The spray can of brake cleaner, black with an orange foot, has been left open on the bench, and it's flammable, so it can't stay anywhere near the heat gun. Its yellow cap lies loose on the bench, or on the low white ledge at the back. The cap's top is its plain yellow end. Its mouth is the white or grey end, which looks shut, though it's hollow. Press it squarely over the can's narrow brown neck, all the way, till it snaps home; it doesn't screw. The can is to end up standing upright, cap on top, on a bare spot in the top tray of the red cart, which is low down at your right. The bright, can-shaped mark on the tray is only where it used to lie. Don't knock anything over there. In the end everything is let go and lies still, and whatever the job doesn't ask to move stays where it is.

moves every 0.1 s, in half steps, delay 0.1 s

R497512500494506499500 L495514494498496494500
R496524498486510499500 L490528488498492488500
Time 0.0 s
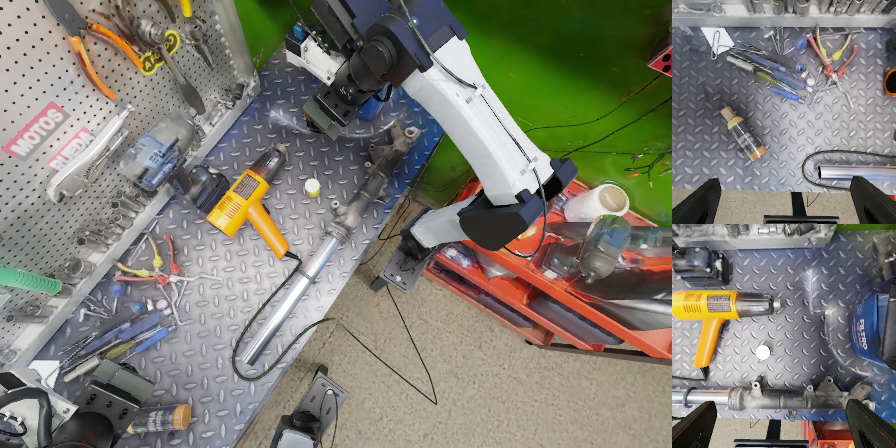C574 R495630344461589522555503584092 L421628228461589524554500584093

R490550498471524496494 L480562472494480474495
R485572494459536494494 L471588459491470464495
R481586492450546492493 L465604451489462455493
R480586491448550493500 L465610448489460452500
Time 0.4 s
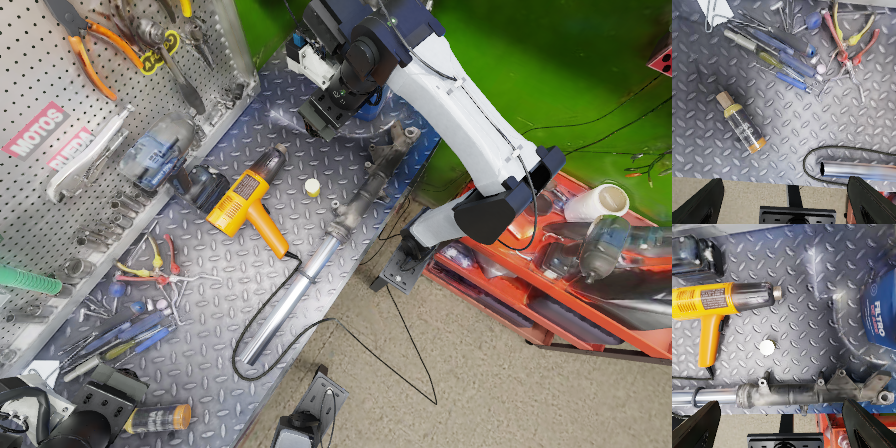C574 R494638344468594513564511576086 L418639224474595517546496589087

R477584491450554492494 L466610445488458453494
R477582491450556492500 L467608444486458452500
R477582491451558488494 L467608444486458452494
R476582489452558485500 L464608444485456453495
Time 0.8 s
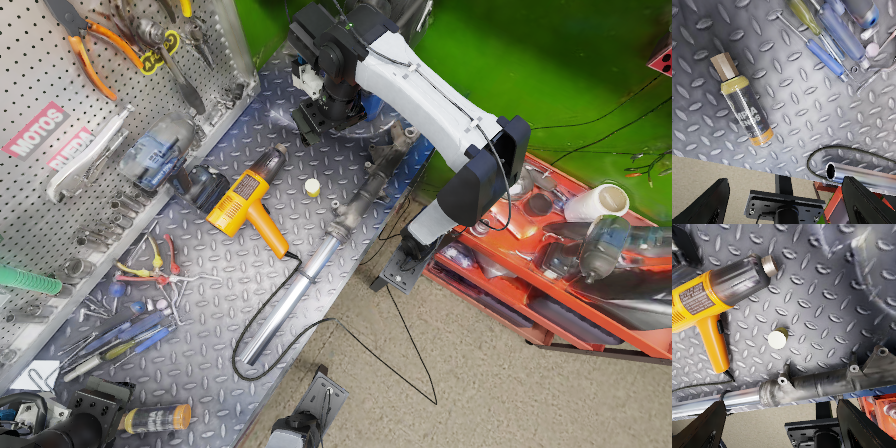C574 R492653342477597496581522554078 L412659217500600508525492597079

R476580489453558484494 L460600445486458457494
R477580491455560483500 L454592447486458460500
R478580489457560479494 L459566456488466473500
R478580489457560476500 L467544465490474482500
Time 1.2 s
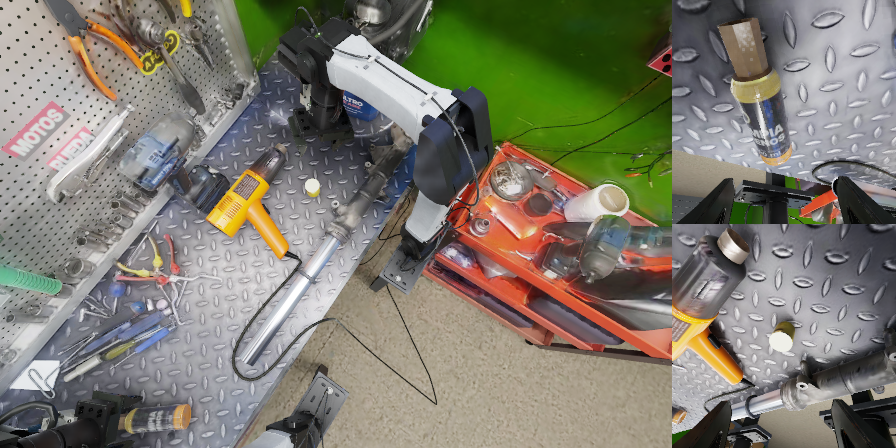C574 R489666341485596478595521525070 L408678209528596503503496600073

R480580491460560473494 L475514479492484494500
R480578491462560472500 L479498486494490502500
R485560491468550477500 L484492490495494504500
R486544493475540482500 L487492490497496505500
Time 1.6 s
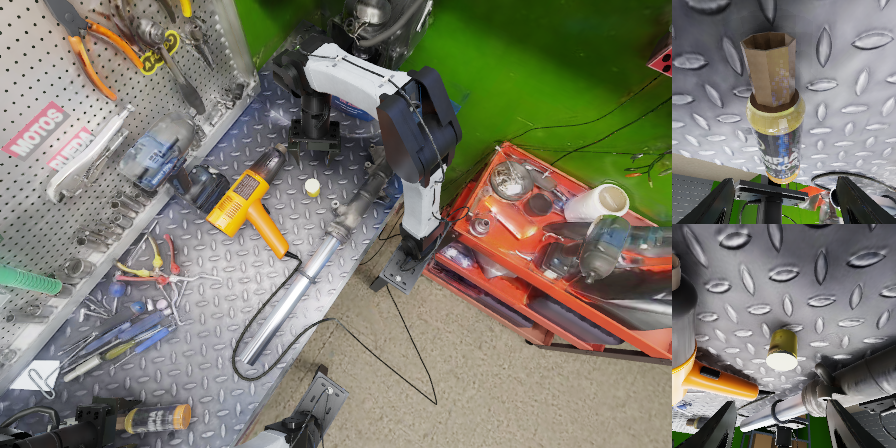C574 R486680339492592462600507496064 L406683207535594503495499600073

R490522498485528491500 L488492492498496504500
R491510502492518496500 L488492492
R494502505497512500500 L489492493
R494502505498508501500 L493496495
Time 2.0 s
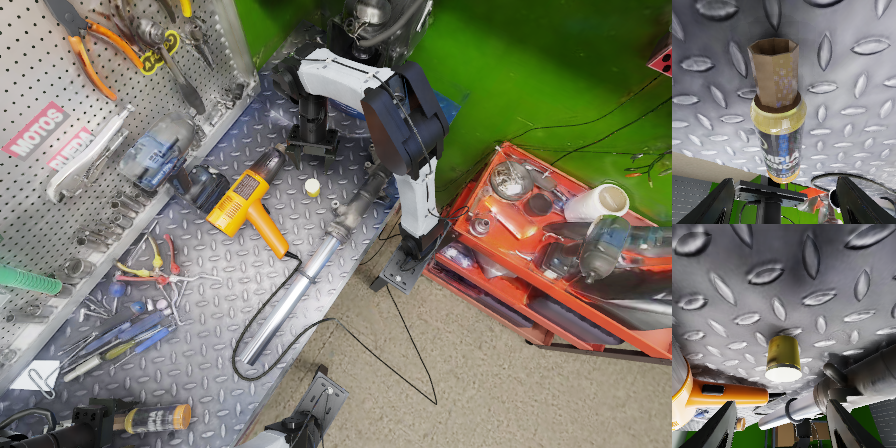C574 R486684338493590456599500484064 L405682206533594503494499600073

R494502505498506501500
R495502504498506501500
R495502504
R497500503
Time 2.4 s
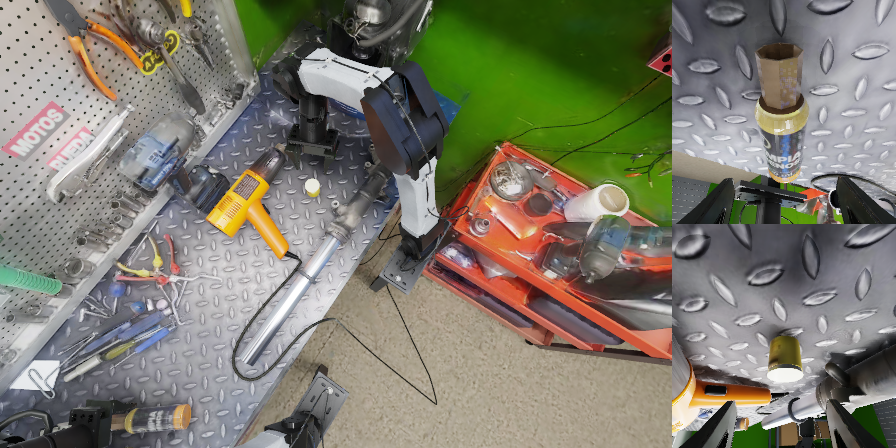C574 R485684338492590456598499482064 L404682206533594503493500600073

hold
hold
hold
R502514496500500500495 L493514498
R504528492500500500495 L486528496
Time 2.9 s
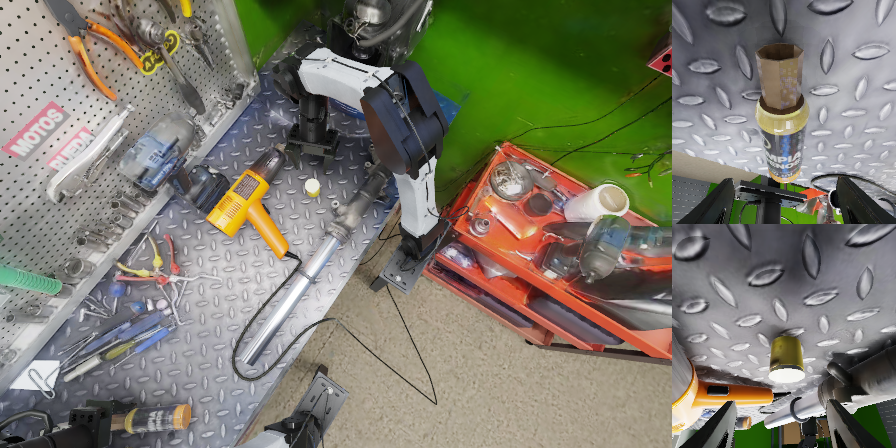C574 R485684339491589456598500481063 L404682206533594503493500600073

R509544477 L492552496500498500500
R513554466 L497566497
R510552461 L517568499
R505548462 L531570500499500493500
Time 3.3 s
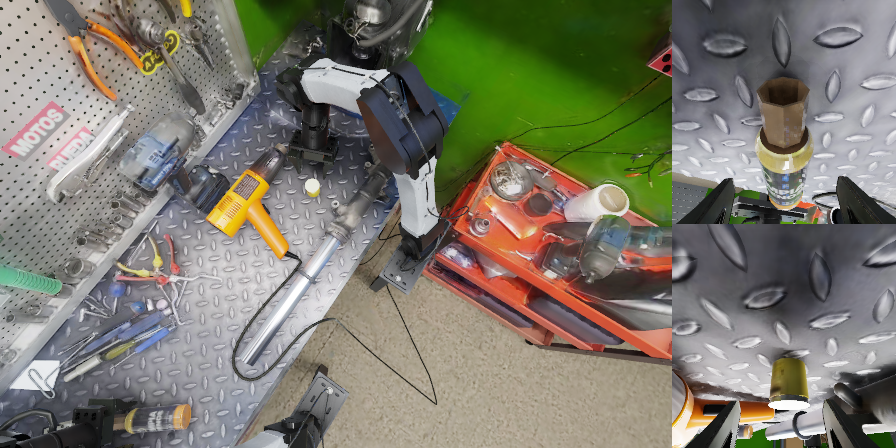C574 R485691338490590458598502479059 L401689205531595503493499600073

R503536466 L528554500499500493500
R504526471496498495500 L526540500501500494500
R507516477 L518524500
R506510479 L517516502
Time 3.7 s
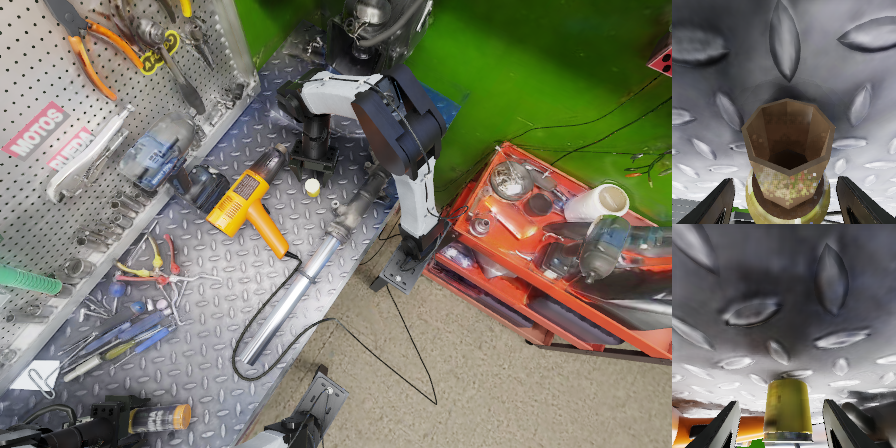C574 R485696336489590458598502479059 L404696205532595503492500600073

R506506482 L513510503
R505506483 L513510503
R505506483497496497485 L511510501500500497490
R504504486499496498485 L511510501500500497490
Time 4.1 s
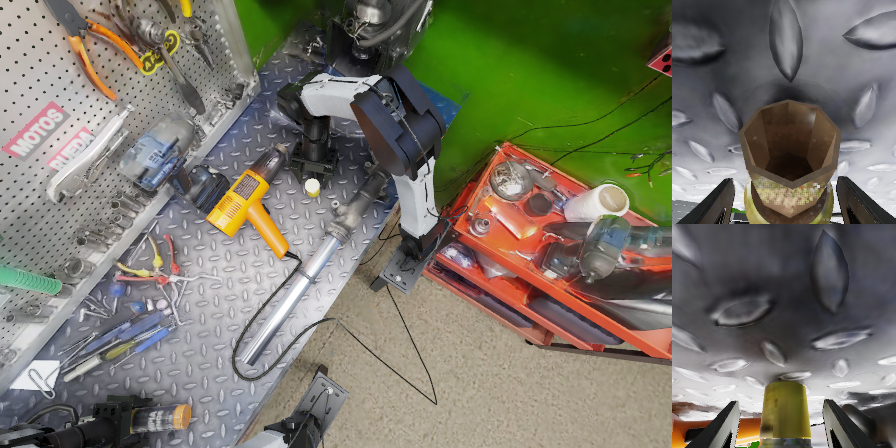C574 R485697335490590457598501479059 L404697205532595503492500600073

R502502493499498498493 L510506502500500497495
L507504502
hold
hold
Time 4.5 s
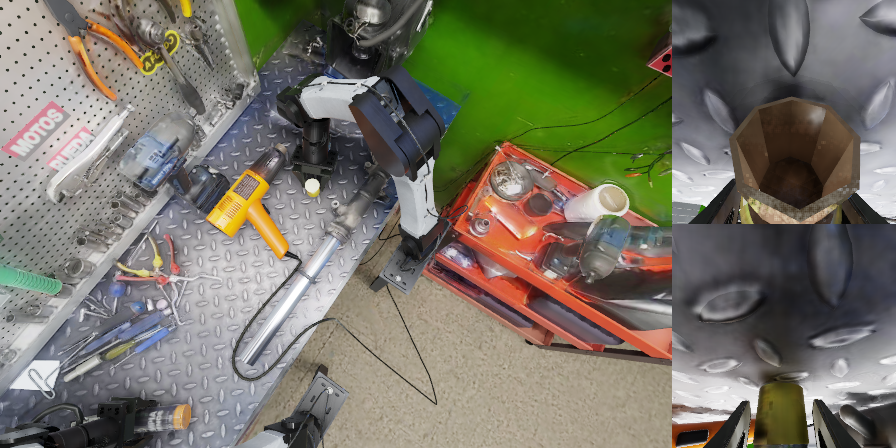C574 R486698333491589456598499480045 L406698205534594503492500600063

R500498500501500502465 L500500503500500500460
R500500500501500502465 L498498501500500500460
R500498500500500500478 L498498501498500501476
R500498500500500500478 L498498501500500500476
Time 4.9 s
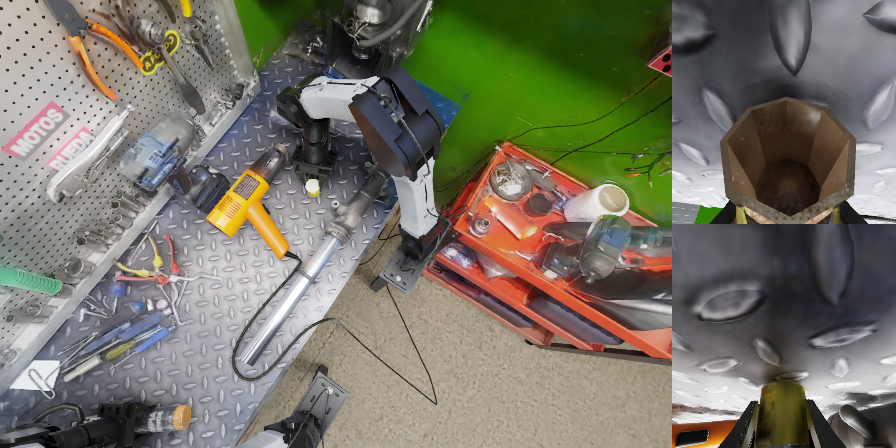C574 R486698333491589456598499480033 L406698205534594503492500600046

R500498500500500500478 L498498501500500500476
L498498501
hold
R500488500503500500490 L498478501500502503490
R501476502506500501490 L498458501501502504490
R499464511520498499490 L498420507507508512490
R496450521534496498490 L496382511512514521490
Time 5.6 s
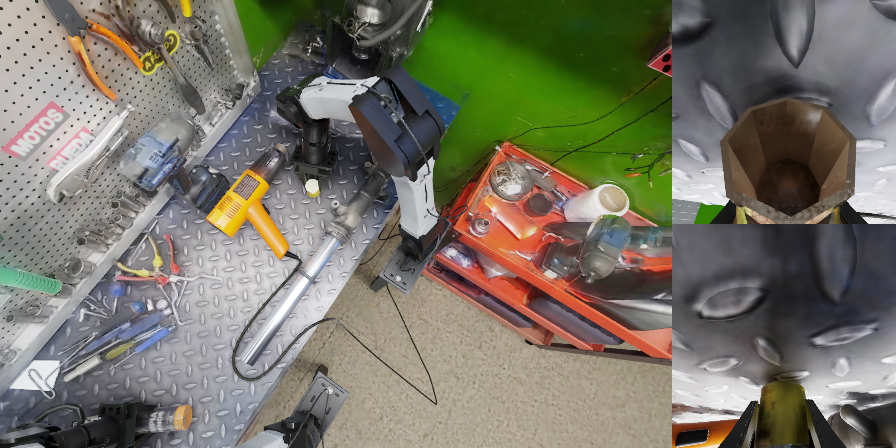C574 R485698333491589456598499480033 L406698205535594503492500600046

R498448533552496497490 L489364522520522538490
R501454543562496493490 L488366533528528547490
R506466552569498490490 L502392547534536547490
R514478555573498485490 L518418557538542546490
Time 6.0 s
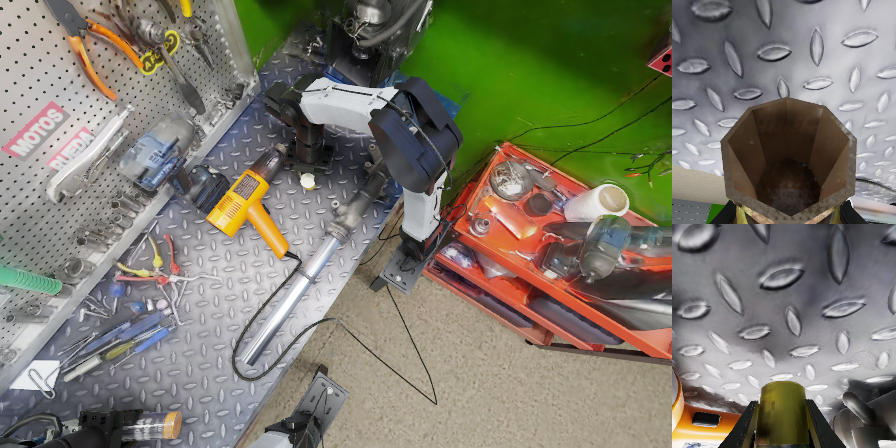C574 R483690336491597478599506485033 L407680207521597507500492600046

R517484559574500483490 L532442567542546545490
R518484560577500484490 L536450576542548545490
R519484562581502485490 L539458582544550547490
R521484560581502485490 L540462586545552549490
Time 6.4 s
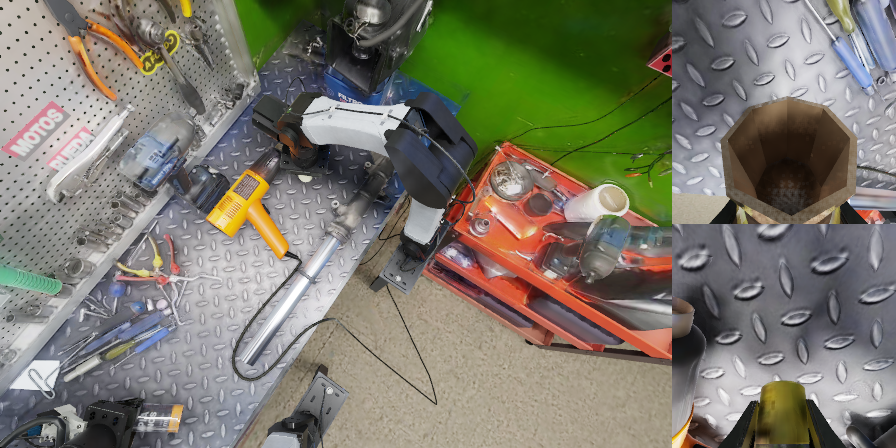C574 R482690341494600508599506491033 L410674213503598520519480596046

R522486559581504485490 L545468590545552549490
R522486559584504486490 L546470591545552549490
R524486558584504486490 L549470594545552549490
R524482555584504486490 L549470594545552549490
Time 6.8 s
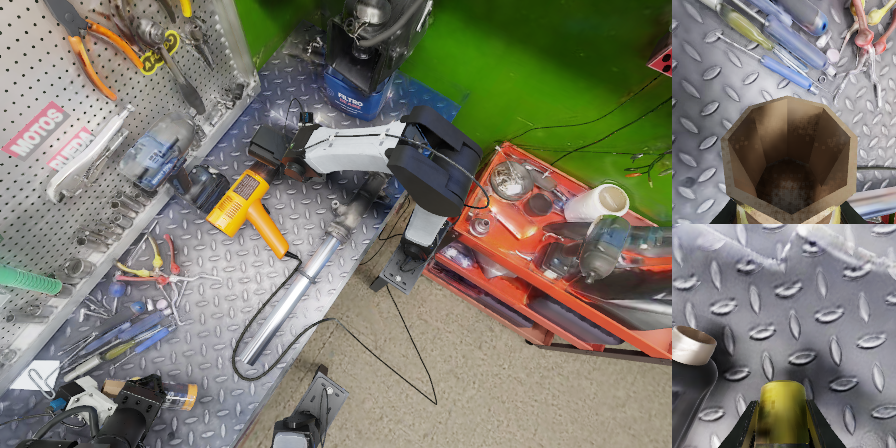C574 R481693348495588548600507498033 L415672226483589542549471582046

R525482552583504484490 L549470594545552549490
R526486548582504480490 L552470595546552547490
R533496537566504477490 L557470595546552547490
R537502526552504473490 L562470594545552546490
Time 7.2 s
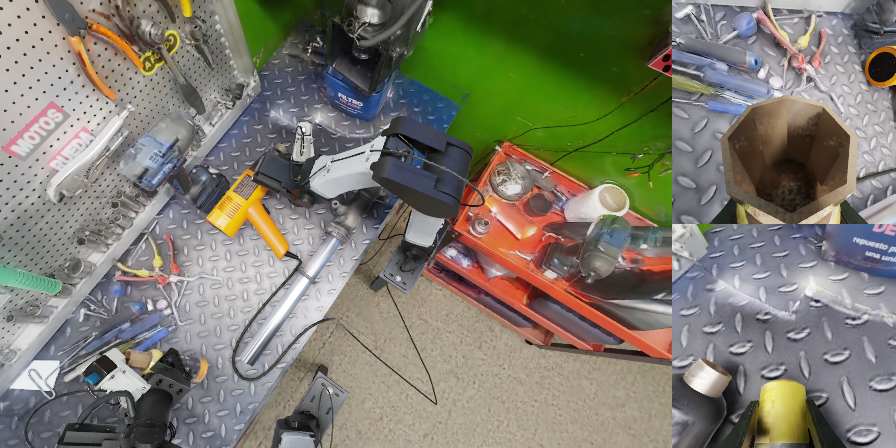C574 R479693354493563577600510501033 L420671239472573563573474563046

R532494517535506477490 L566470596544552544490
R526490513522506479490 L569470596544552544490
R519486510515504487490 L569480591539548538490
R515488509512504490490 L569490581535544531490
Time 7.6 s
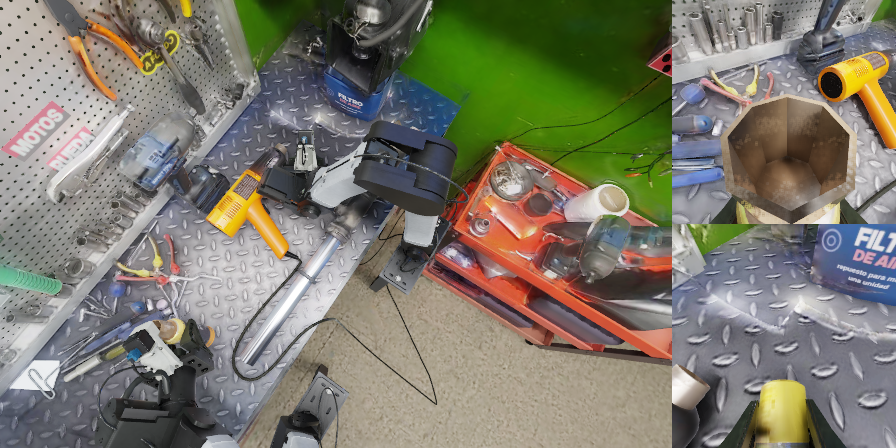C574 R482694356497552585600503502033 L426669254472549582592488538046

R512490508511504491490 L560506564529536523490
R511490507509504492490 L551524553523530515490
R509494505508502494490 L538536531512520505490
R505496503505502496490 L527536514506514498490
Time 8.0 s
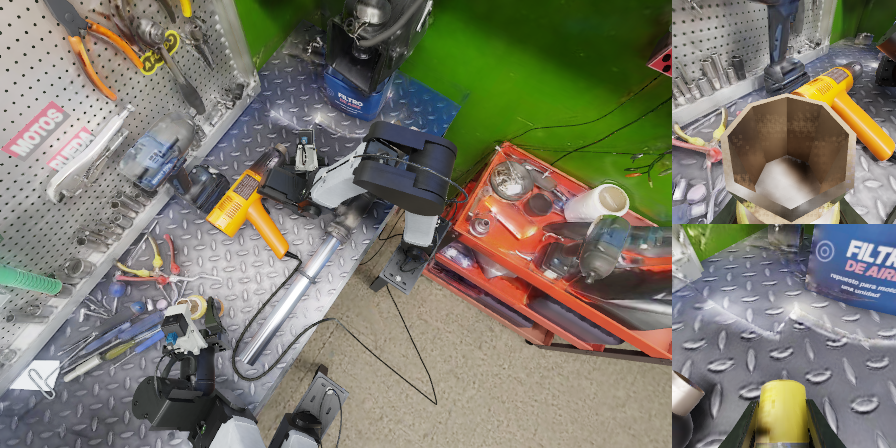C574 R483693357499549587600501501033 L432670264478532592597501523046

R504498502 L518516506503510497490
L515498506504508499490
L514488507505508503490
L514488507505508503490
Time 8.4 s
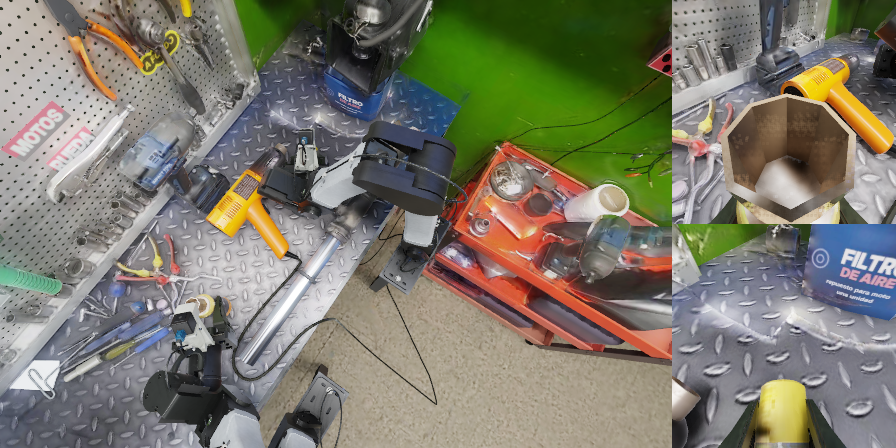C574 R484692358500547588600499500033 L434676265481533593598498521046

L512486508505508503490
L511486507505508503490
L509488505505508503490
L508490504504506505490
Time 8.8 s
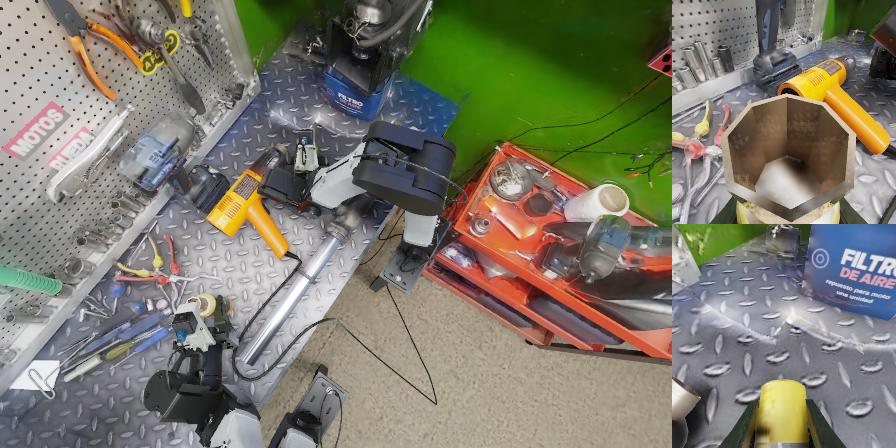C574 R484692358500547588600499500033 L435676266483531593598498519046

L504494502
L503496500
hold
hold
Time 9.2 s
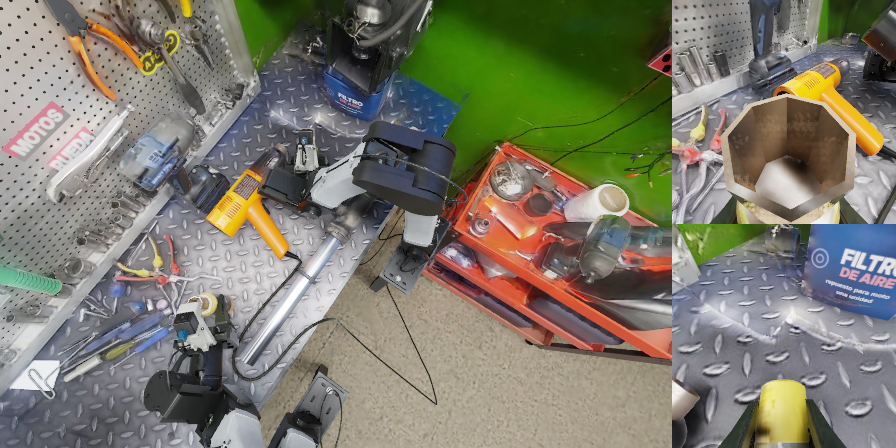C574 R484692358500547588600499500033 L435675266485530594599498517046

hold
hold
hold
hold
R497508500 L499512498
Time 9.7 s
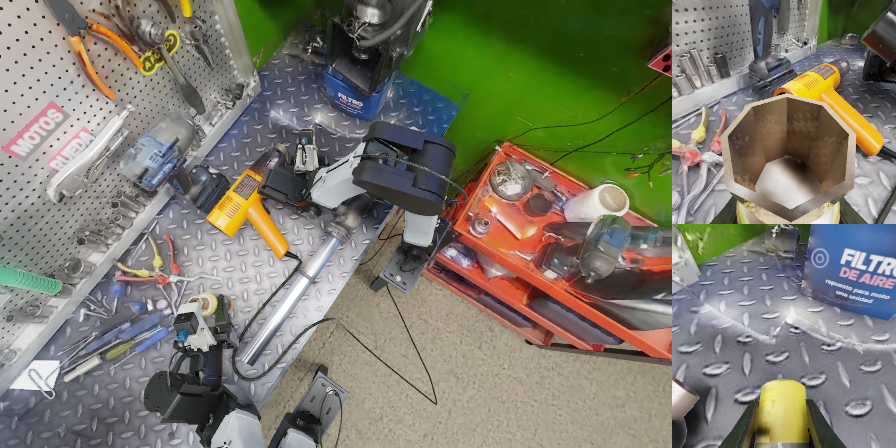C574 R484692358500547588600499500033 L436675266484530594599499517046

R497512500 L499522498499498498490
R497520500 L500538497496498495490
R497524500 L502550496495498491490
R499522498 L500546497494498492490
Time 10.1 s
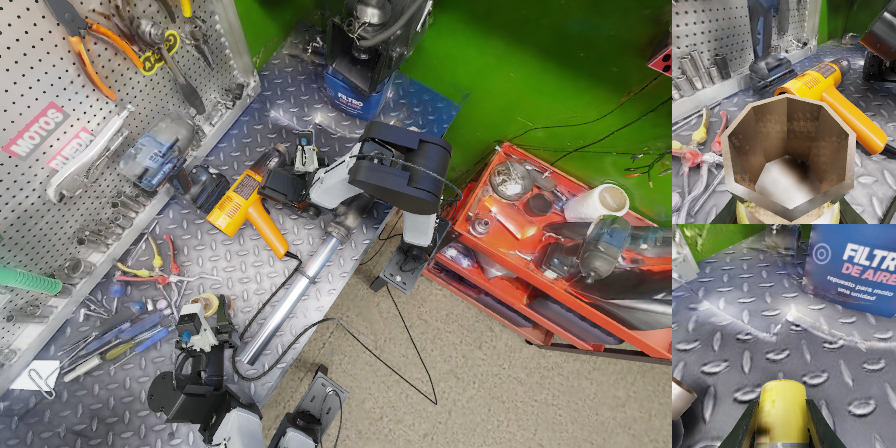C574 R484693358501547588600498500033 L435676266484528595599501517046

R503518497 L500538497494498492490
R503512497 L499524498496498495490
R502508499 L497516500
R502508499 L499514498
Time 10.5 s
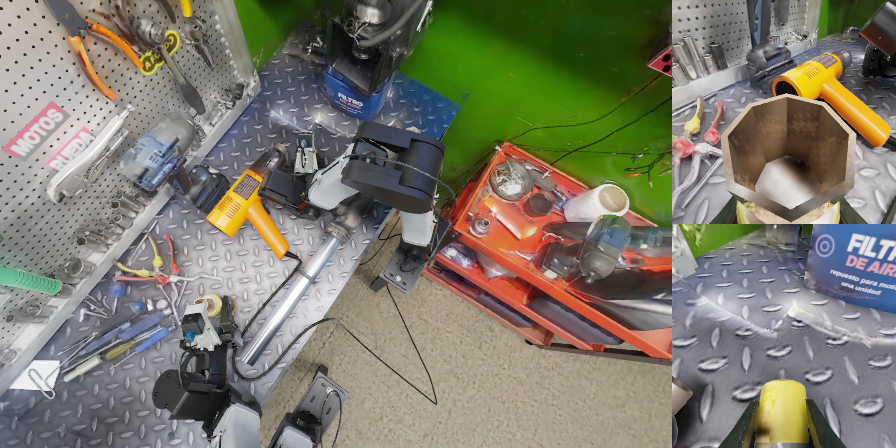C574 R483696358501547588600499500033 L436680266484530594599500516046

R503508497 L499514498
R503508497500500500524 L499512498497498497527
R503506497499500498524 L497512500497498497528
R503506497499500498517 L499512498496498495520
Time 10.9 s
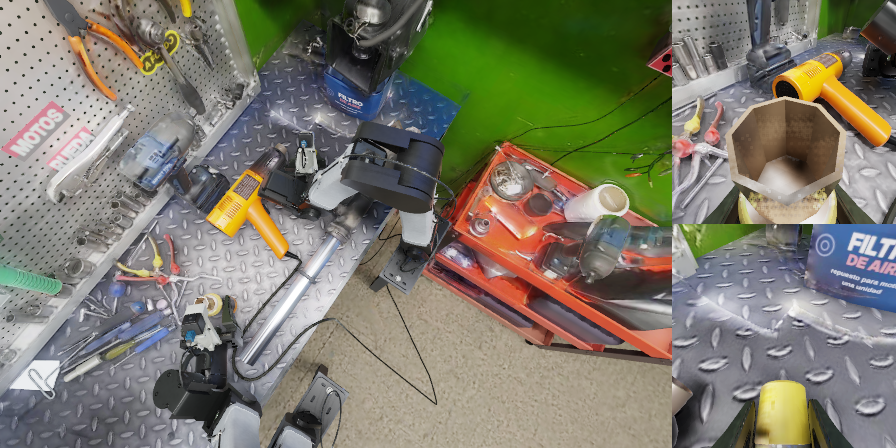C574 R483696358500547588600499500038 L436681266484530594599500516052

L499512498496498495500
L497508497
L497508497
R500492500493500501500 L498502488
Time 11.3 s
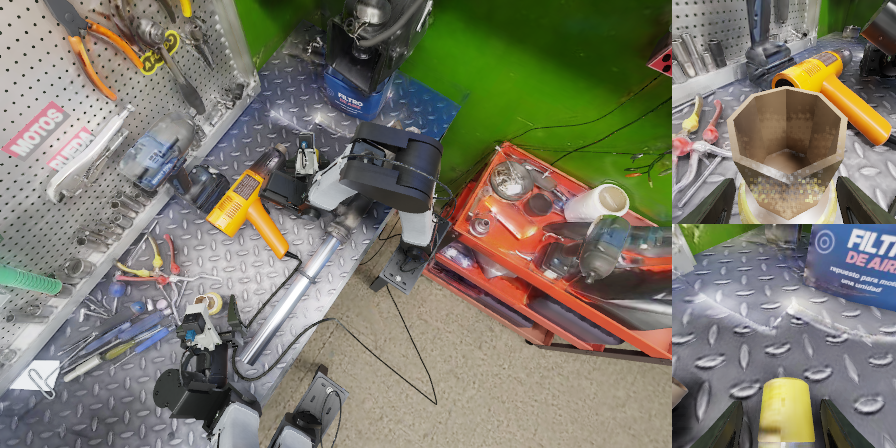C574 R484697358501547588600498500055 L436681266485530594599499516072

R500482500486500501500 L501498479
R493466501469500507500 L504480458
R477446506459502516500 L506464438502500506500
R469444513447504523500 L513446427506504511500
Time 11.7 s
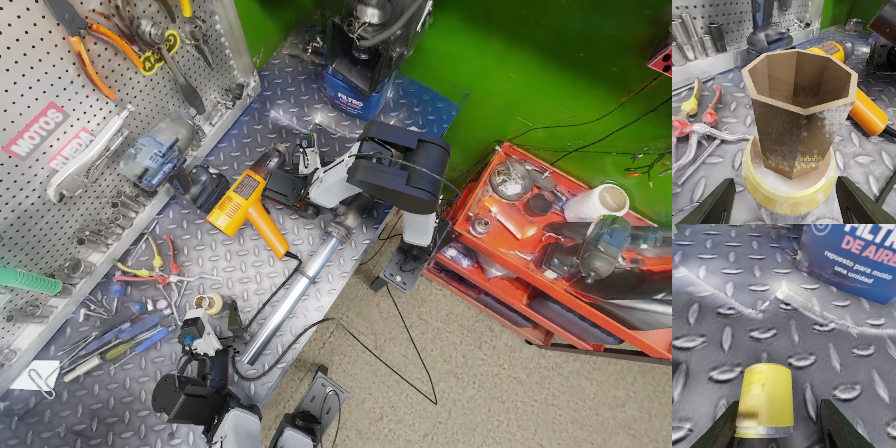C574 R488697355505557582599488502055 L437683261484535592598493519072

R465454511441504525500 L516432425505508516500
R465464505435502525500 L511412429506510523500
R466470502432500522500 L500392433508514535500
R464468501432500522500 L491400451509514542500
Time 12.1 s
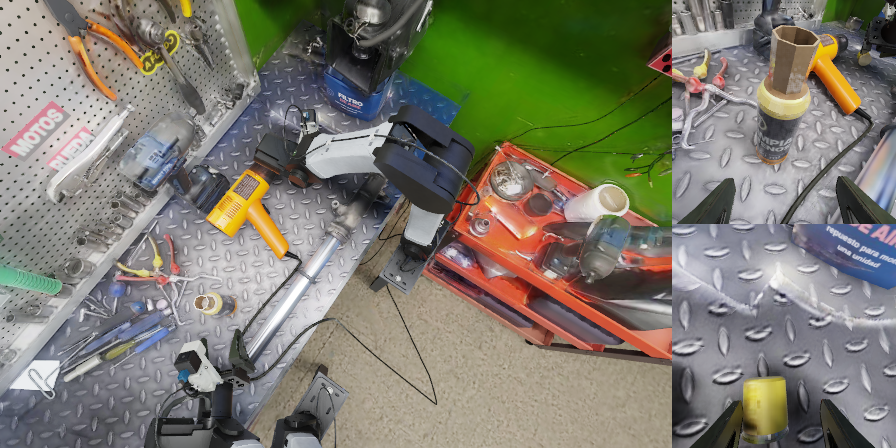C574 R488693356508581558600491499055 L442679246486541590595481523072

R464472501431498520500 L484418464509516549500
R467480498430496519500 L485444481507512543500
R471484496429494517500 L484462493506510536500
R469480497429494517500 L486468499506506526500
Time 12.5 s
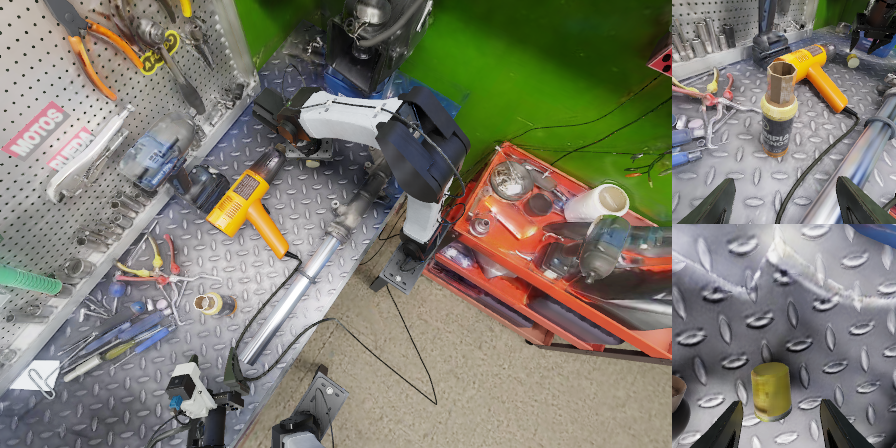C574 R487690355507597525600493496055 L442670241487538591598491518072

R466476499430494519500 L489472499505502516500
R467476501432494522500 L489474499507500512500
R468476503435496522500 L489474499508500509500
R470478504448496522500 L492478499505500506500
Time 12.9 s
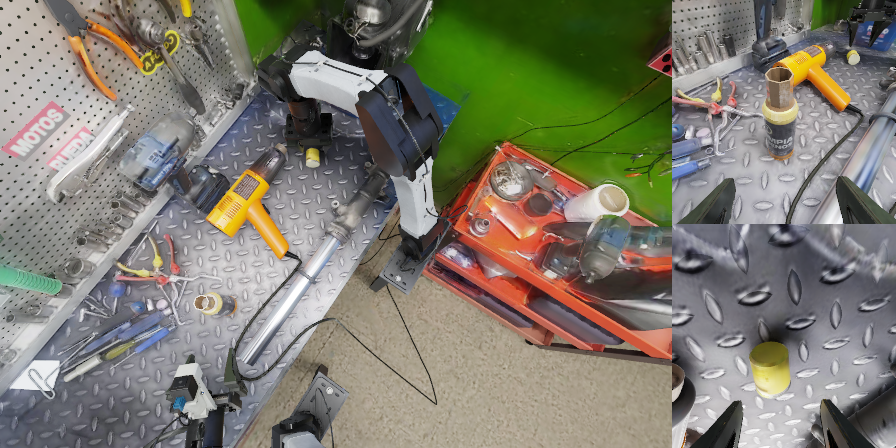C574 R487688354508599485600492497055 L441669241486537592599498516072

R471480506462496520500 L494484499
R475482505480496519500 L497494500
R478484508491496518500
R484486508496498514500
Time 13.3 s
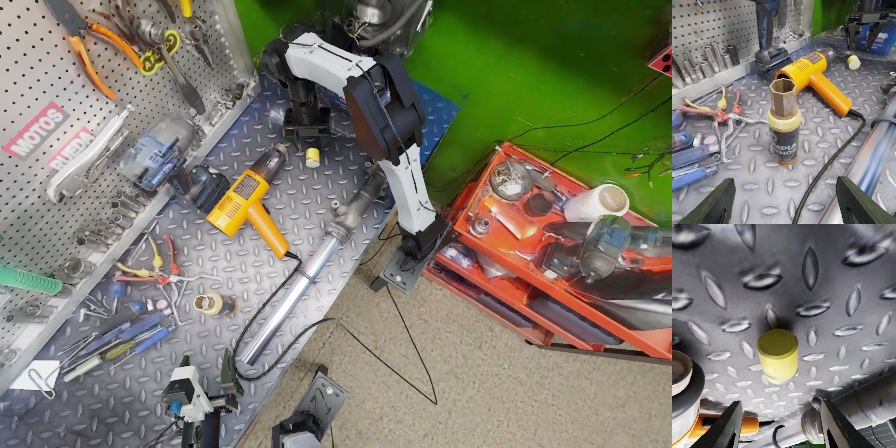C574 R485687353504594466600495499055 L440667241485535593599500516072

R489488509498498510500
R492490509496500508500
R493490511499500508500
R494492508499500508500
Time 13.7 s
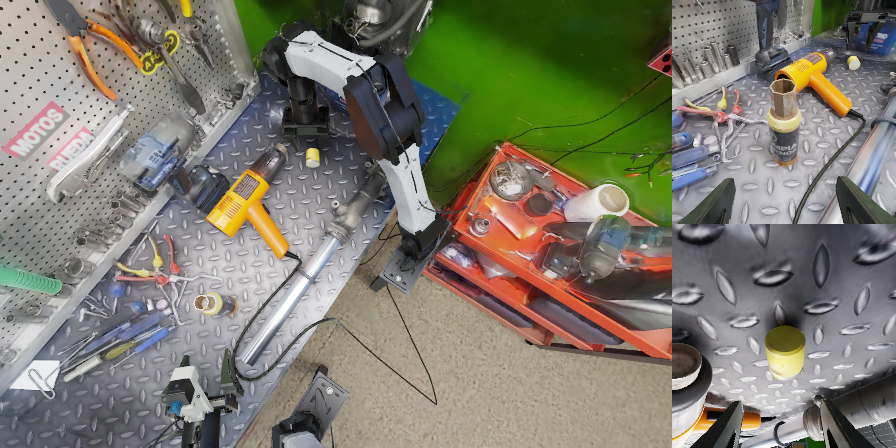C574 R484686353502594465600497500055 L440667241485535593599500516072

R495494504
R495494504
R497496503
hold
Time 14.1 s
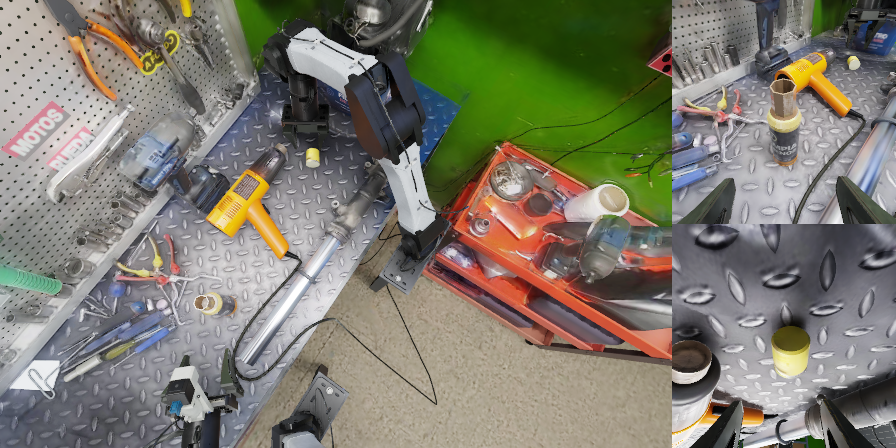C574 R483685354499594465600501500055 L440667241485535593599500516072

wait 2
R507514499500498497500
R510528500
R514548499500496497500
R521566494499496496500
R521568491496496495500
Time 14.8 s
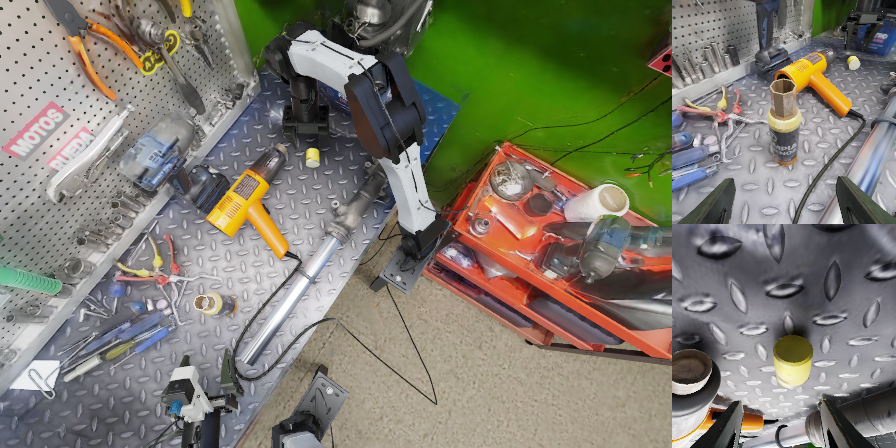C574 R483688355498594466600503500055 L440667241485535593599500516072

R518564490496496493500
R515552490496498493500
R514540491498498494500
R514526491
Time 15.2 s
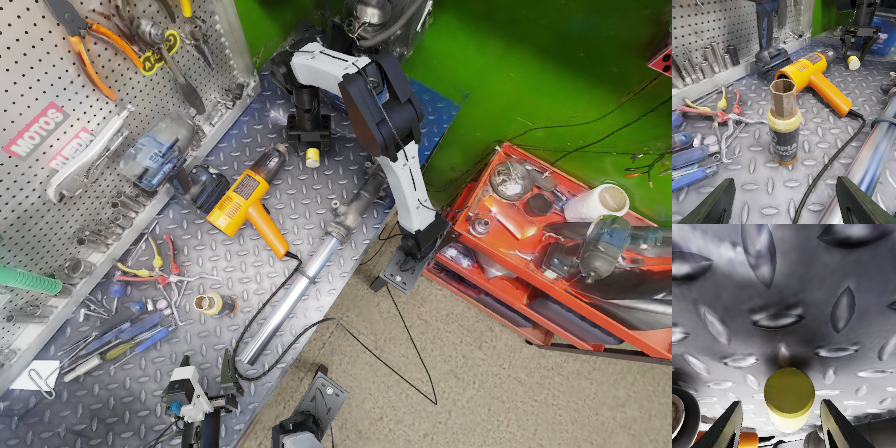C574 R484696355498594465600502501055 L440667241485535593599500516072

R512520493
R512518493
R512518493
R512518493498498494488
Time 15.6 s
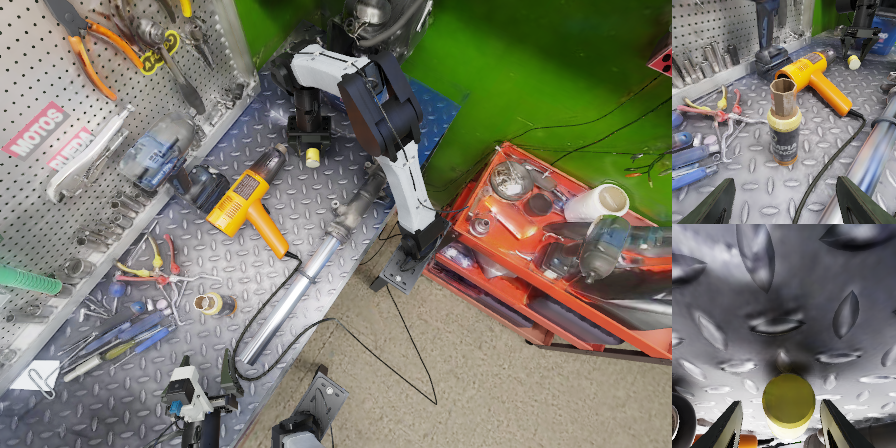C574 R484697355498594465600502501055 L440667241485535593599500516072

R512518493498498494488
R511512494499500496494
R507508496
R504502499
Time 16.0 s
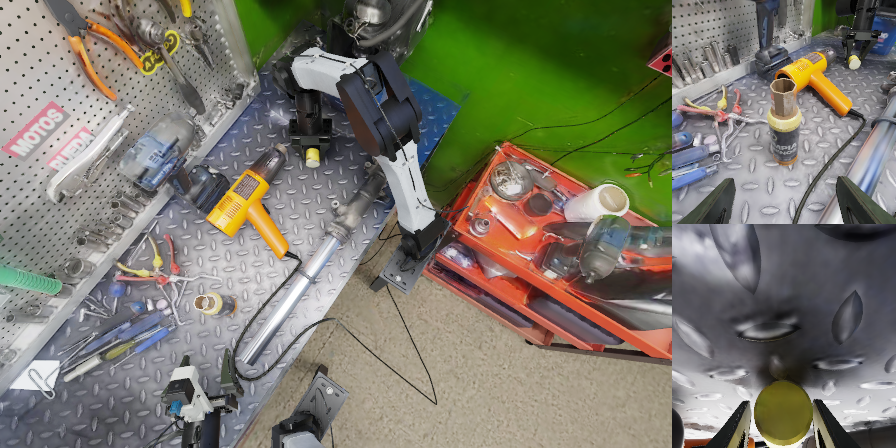C574 R485699353500593463600501502044 L440667240485535593599500516072

hold
R500498503502500499466
R501498502502500499466
R500498503502500499479
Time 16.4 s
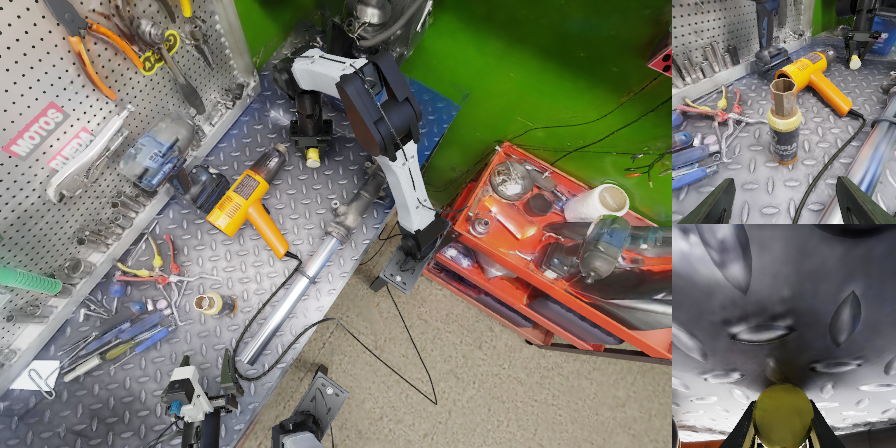C574 R485699353500593463600501502032 L440667240485535593599500516072

R498498501500500500479
R498498501501500502479
R497498503
hold
R498478501
R498460501
R491428492507492505490
R480400485514486511490
R469386471525476521490
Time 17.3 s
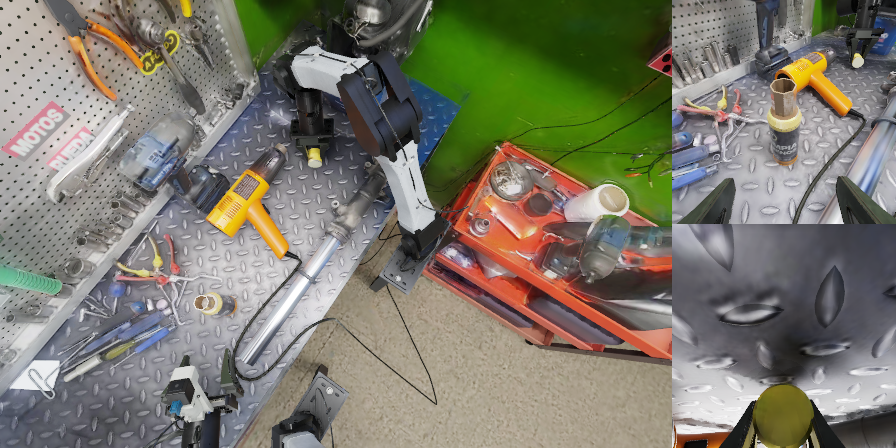C574 R487696352503592462600498502032 L440667240485535593599500516072

R457384460533466527490
R455400439534456529490
R461424424533452527490
R463442417533450527490
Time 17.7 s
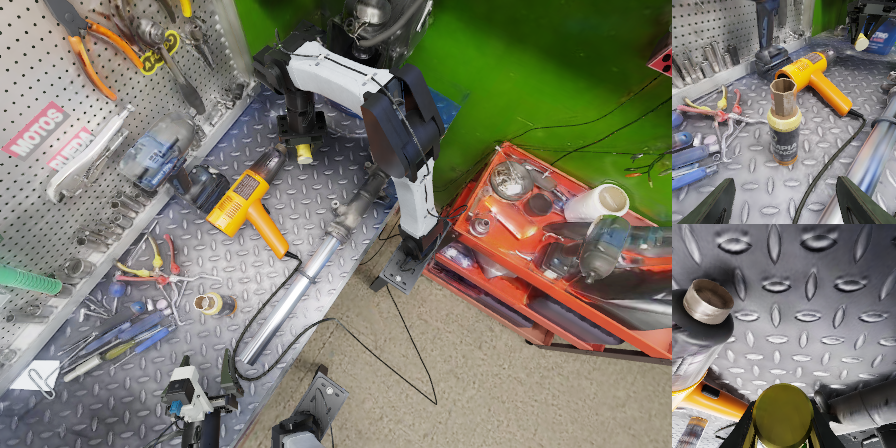C574 R480679345495597477597509520032 L440667240485535593599500516072

R464444415533450527490
R464444415534450529490
R464444415535450531490
R466448414535450531490
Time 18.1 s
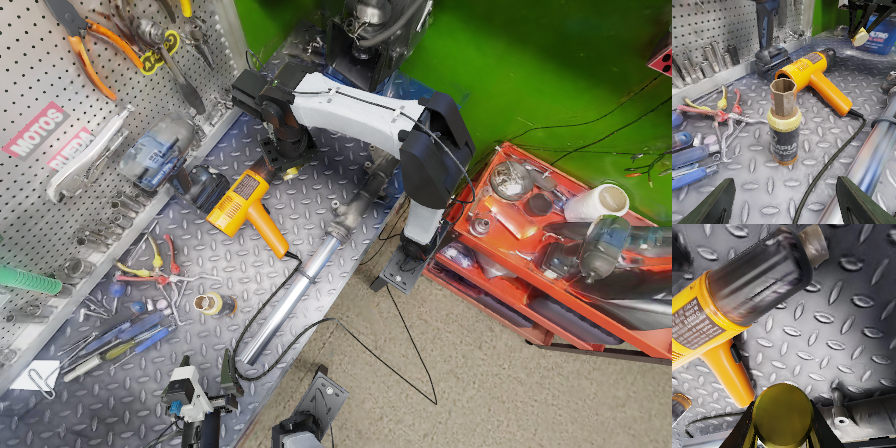C574 R472671331483598493586519548032 L440667240485535593599500516072

R469450414534450532490
R467452416534452532490
R467454416532454533490
R466458414532454533490
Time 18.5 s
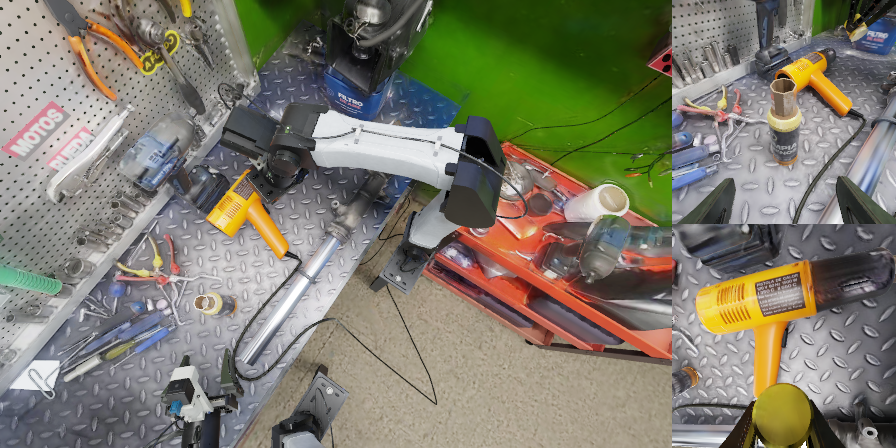C574 R464664317464593503565523573032 L440667240485535593599500516072

R469462414531454534490
R468464413530456537490
R469466412532456539490
R471468410530458540490
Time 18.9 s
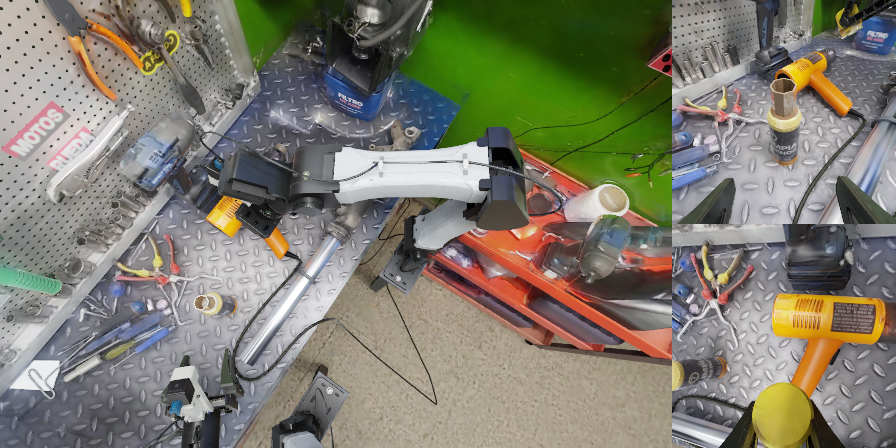C574 R456658301442582505538522590032 L440667240485535593599500516072

R469472412530458540490
R469474412529460541490
R469478409527460543490
R471482408524462542490
